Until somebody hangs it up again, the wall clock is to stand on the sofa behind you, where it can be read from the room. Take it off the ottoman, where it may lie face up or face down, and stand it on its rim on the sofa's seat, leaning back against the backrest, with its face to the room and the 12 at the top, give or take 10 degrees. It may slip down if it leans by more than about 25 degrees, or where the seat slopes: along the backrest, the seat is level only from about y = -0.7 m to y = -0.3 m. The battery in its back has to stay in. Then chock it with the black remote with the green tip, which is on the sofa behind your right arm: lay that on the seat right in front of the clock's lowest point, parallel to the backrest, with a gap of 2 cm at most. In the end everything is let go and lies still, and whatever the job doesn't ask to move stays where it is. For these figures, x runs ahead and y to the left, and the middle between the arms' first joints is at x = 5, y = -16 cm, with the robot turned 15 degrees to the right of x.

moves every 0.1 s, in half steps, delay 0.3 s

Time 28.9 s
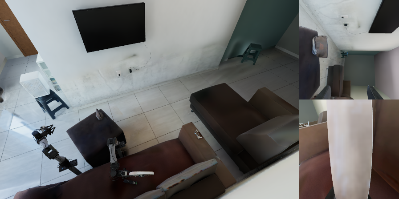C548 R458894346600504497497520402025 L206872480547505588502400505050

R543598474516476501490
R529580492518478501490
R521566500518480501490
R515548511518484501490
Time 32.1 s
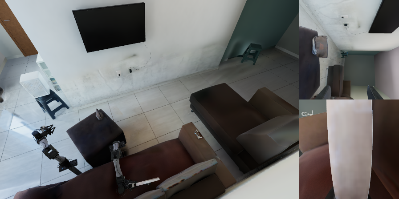C548 R472917332599504516514523404025 L206872480547505588502400505050

R500492500
R503496494
R504498490
R505500488
R506502484
R508506480500500500490
R507508477
R509520476
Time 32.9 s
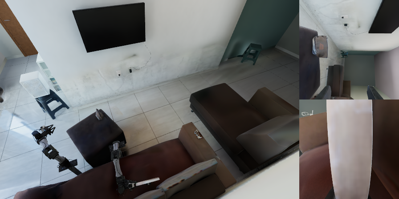C548 R472917332599504516514523404025 L206872480547505588502400505050

R510538477507500504490
R509550478512500505490
R510560480516500506490
R510562480516500506490
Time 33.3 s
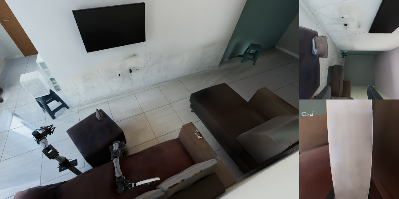C548 R472912330599503515515517403025 L206872480547505588502400505050

R511560483513500506490
R512558481512500505490
R512558481512500505490
R513556482509500505490
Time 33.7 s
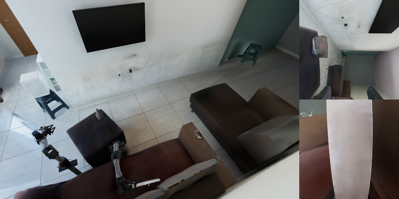C548 R473913328599504516515519403025 L206872480547505588502400505050

R513560482510500507490
R513560485512500505490
R513560485512500505490
R515564487512500505490
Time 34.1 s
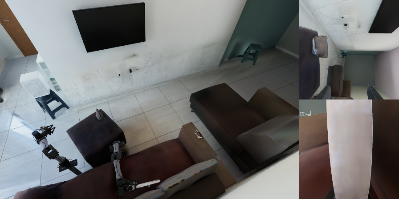C548 R474915326599504516515520403025 L206872480547505588502400505050

R515562484512500505490
R515560487512500505490
R514560491512500505490
R514560494512500505490
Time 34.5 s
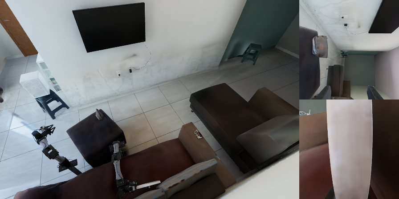C548 R474917324599504516515520403025 L206872480547505588502400505050

R513562495510500507490
R513564495510500507490
R511566494509500505490
R511566494509500505490
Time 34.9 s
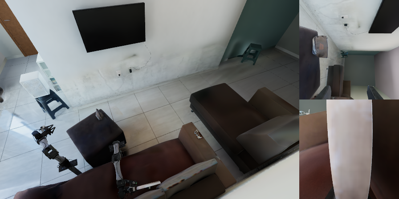C548 R474918324599504516515521403025 L206872480547505588502400505050

R511568494509500505490
R510566495509500505490
R510566495509500505490
R511564497507500504490
